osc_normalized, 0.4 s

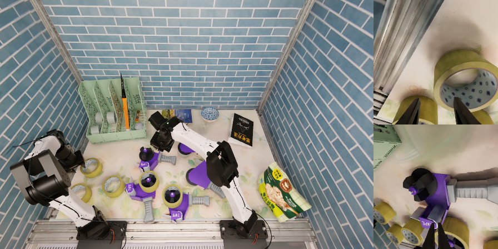R 341 86 127, 13 37 -92, -32 -86 -39, 5. L 260 479 69, 0 0 -100, 58 -81 0, 44. Camera -124 -48 880, 64 -1 -77, -1 -100 1

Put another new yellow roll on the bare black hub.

[0.000, 0.000, 0.000, 0.000, 0.000, 0.000, 0.91, -0.001, 0.002, -0.126, 0.002, -0.003, -0.001, 0.02]
